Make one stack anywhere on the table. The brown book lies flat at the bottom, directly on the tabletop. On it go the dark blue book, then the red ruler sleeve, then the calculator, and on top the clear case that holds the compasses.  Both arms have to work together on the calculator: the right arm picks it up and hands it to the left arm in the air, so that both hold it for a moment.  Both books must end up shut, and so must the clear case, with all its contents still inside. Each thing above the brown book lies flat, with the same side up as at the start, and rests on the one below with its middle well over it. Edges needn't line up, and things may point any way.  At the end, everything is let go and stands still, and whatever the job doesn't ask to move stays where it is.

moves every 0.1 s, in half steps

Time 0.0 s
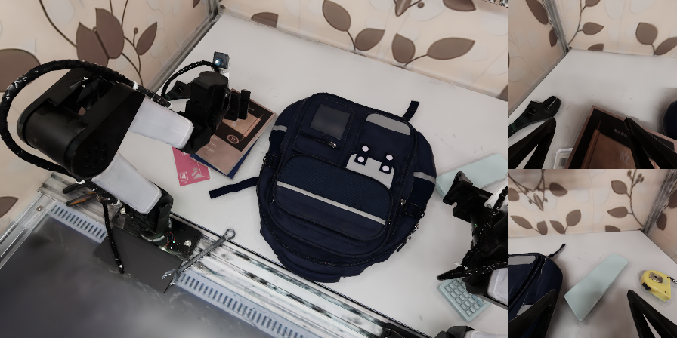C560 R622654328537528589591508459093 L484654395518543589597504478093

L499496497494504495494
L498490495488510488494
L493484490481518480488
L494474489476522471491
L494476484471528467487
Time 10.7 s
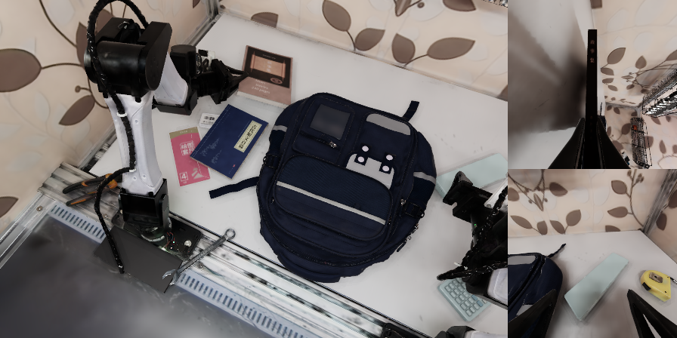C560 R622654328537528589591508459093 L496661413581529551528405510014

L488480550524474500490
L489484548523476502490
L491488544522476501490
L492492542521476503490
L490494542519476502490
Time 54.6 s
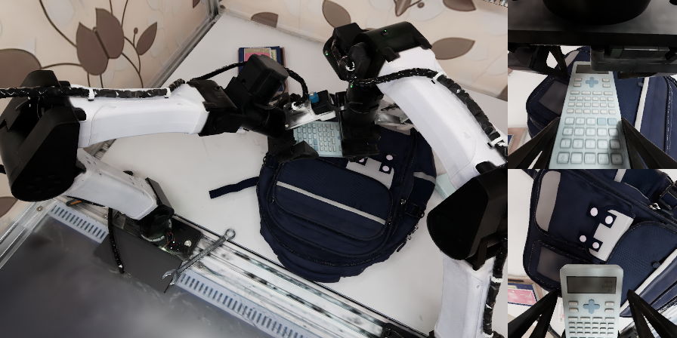C560 R551640346512599510500510401093 L532639346579560508502511401078

R539468478 L500490500
R541462473499496497500 L500490500
R557460462498490490500 L501488503502490496490
R565468453494484484500 L499488506502482496490
R575484442491478476500 L495492520501466494490
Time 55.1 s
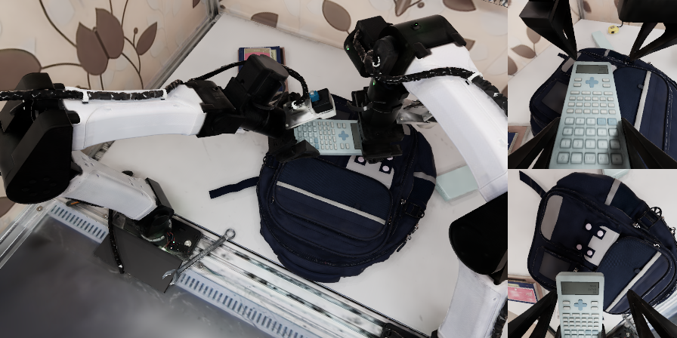C560 R559633340514598510505510401093 L532637346580559511506511401078

R582490441492476474500 L490500533501454494490
R583496443493472473500 L481510555501444494490
R582496450495470472500 L475518570501440494490
R573500461497466468500 L472522586502438492490
R565504468496462465500 L468522593502438492490
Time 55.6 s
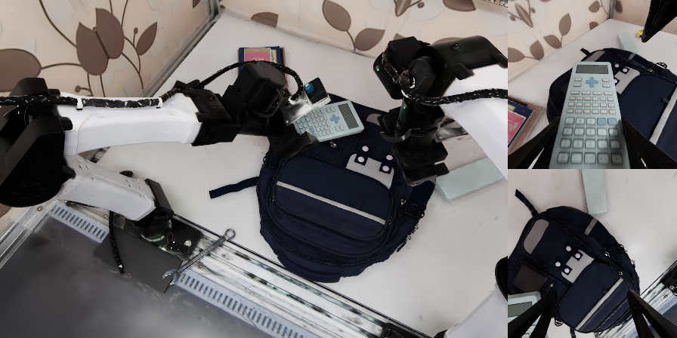C560 R573632327527596507522501402093 L529637353575557534534511407078

R543504487497470472500 L466524603502438492490
R529504500500482480500 L464530607502440492490
R517502510503490488500 L463536604502444492490
R512504508502494490500 L461536601502448492490
R511504505503496493500 L461534599503450493490
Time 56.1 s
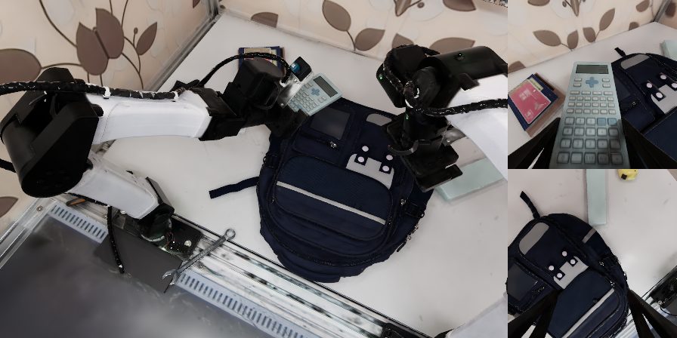C560 R576632326533594509532498405093 L524641371561555557563509423078

R509504504503498493500 L461532599503452493490
R507502503 L462532597503454493490
R505500504 L464530598504454491490
L466522599507454490490
L469514602509452489490
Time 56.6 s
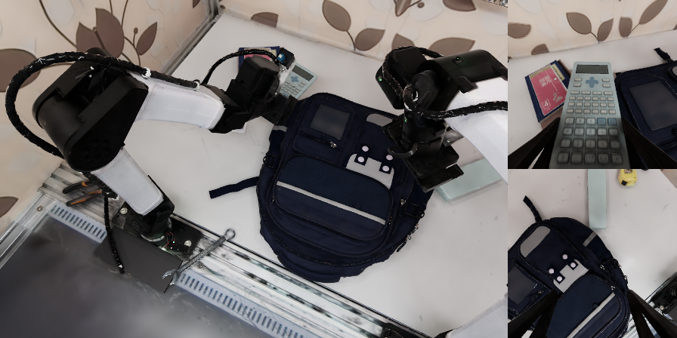C560 R577632326536593511532498405093 L517650387545556570581508442078

L469510602509452489490
L466514603509450489490
L461520599509448489490
L460528598509446491490
L458532593509444491490
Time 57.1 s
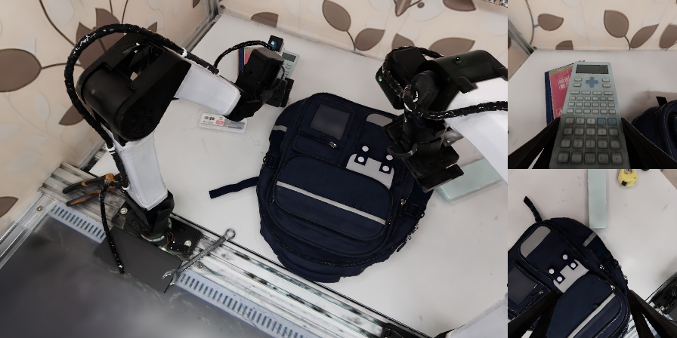C560 R578632326536593511532499405093 L513655404526554580594506466078

L458530586508444493490
L461522566508454493490
L462522553507456494490
L462526544506458496490
L464530541505460498490
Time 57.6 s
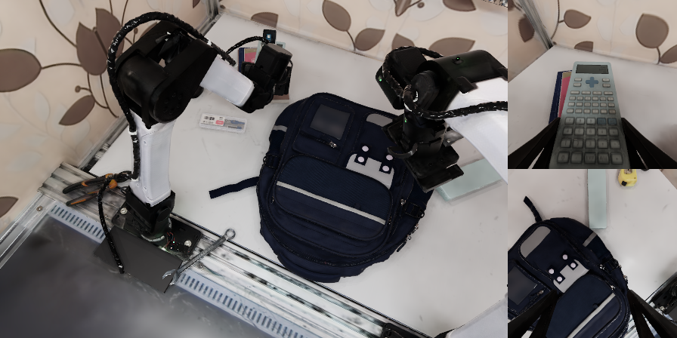C560 R578633326536593511532499405093 L510659415509551586599502488078

L464532532503464499490
L463532523502472501490
L466532517501480503490
L467536514499484506490
L470536513499488506490
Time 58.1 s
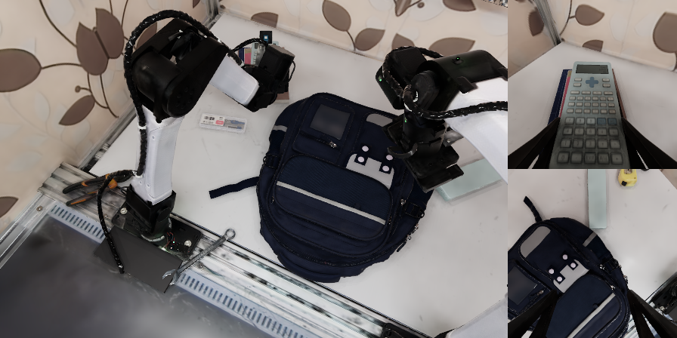C560 R578633326536593511532499405093 L508663418502551586600500497078

L474532514502488505490
L475528515503490503490
L478522514503490503490
L479518512503490503490
L481514509503492503490
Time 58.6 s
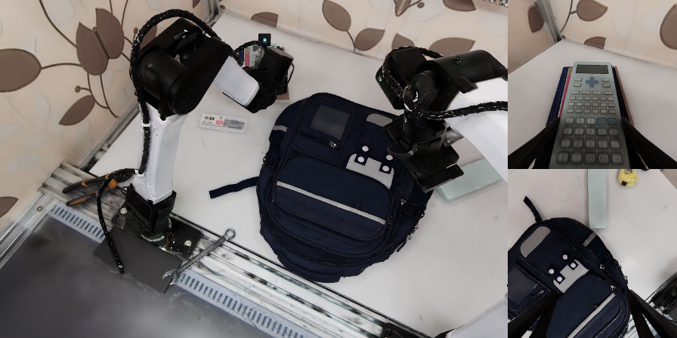C560 R578633326536593511532499405093 L508665420501551586600500498078

L481514509503492503490
L480516506502492505490
L480516506502492505490
L480516504502492505490
L484510501500494504490
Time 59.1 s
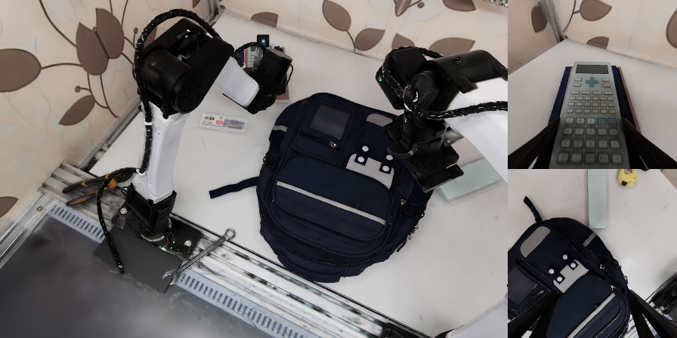C560 R578633326536593511532499405093 L506666421499550587600501501078

L491504500
L494502499
L496502498
L499504497
L499504497
L499504497
L499504497
L499504497
L499504497
L499504497
L499504497
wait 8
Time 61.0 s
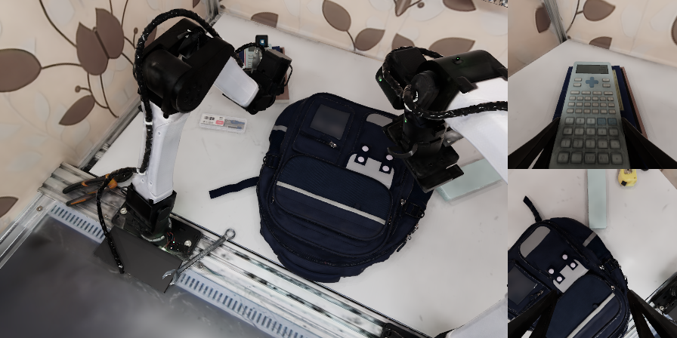C560 R578633326536593511532498405093 L505666421497550587600502502078

L501500498500500500516
L501500498500500500516
L500500500500500500513
hold
hold
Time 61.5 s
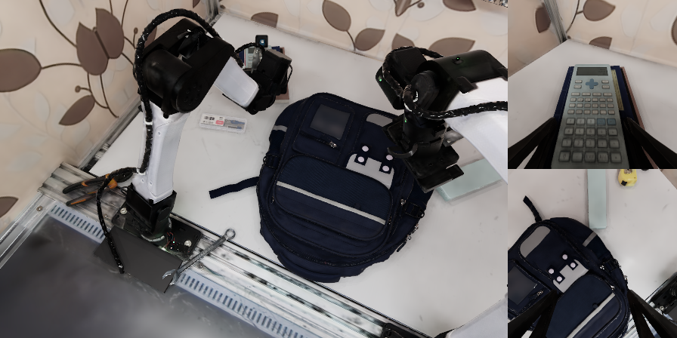C560 R578633326536593511532498405093 L505666421497550587600502502092

hold
L500468500
L500436500
L501430494496516505500
L504422491495530506500
L502436486491544509500
L499464473484552515500
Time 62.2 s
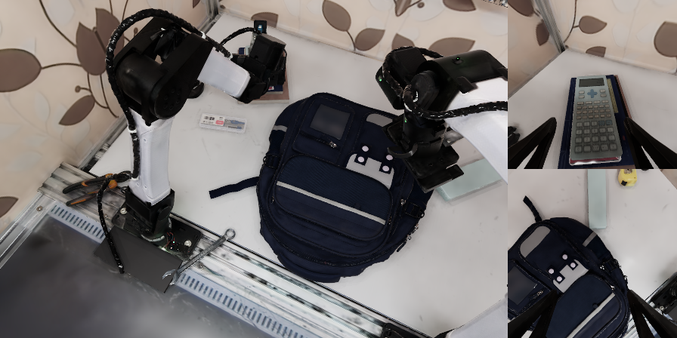C560 R578633326536593511532498405093 L503656420504551586600504492092

L497488459480558519500
L499494453479562521500
L498494446480564519500
L496492446483564519500
L494494440484564517500
